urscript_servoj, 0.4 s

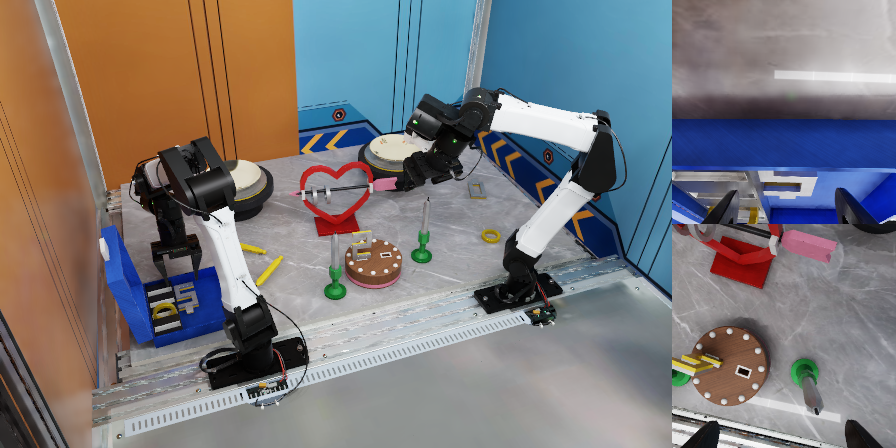R joints 53 67 74 -72 15 40, 191 -130 224, 45 14 -88, 18 -98 -7, 76. L joints 19 113 80 -76 -7 16, 260 419 42, -35 1 -94, 4 -100 -2, 60. Camera -760 404 920, 75 -26 -60, -33 -94 0
servoj([0.9167, 1.1771, 1.2973, -1.2539, 0.2682, 0.6957]) # right
rq_move(49) # right
servoj([0.3329, 1.9697, 1.3903, -1.3185, -0.1207, 0.2781]) # left
rq_move(92) # left

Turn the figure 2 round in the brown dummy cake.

servoj([1.0039, 1.6034, 1.5853, -1.3159, 0.0982, 1.0700]) # right
rq_move(110) # right
servoj([0.3249, 1.8554, 1.4047, -1.3372, -0.1129, 0.2788]) # left
rq_move(93) # left
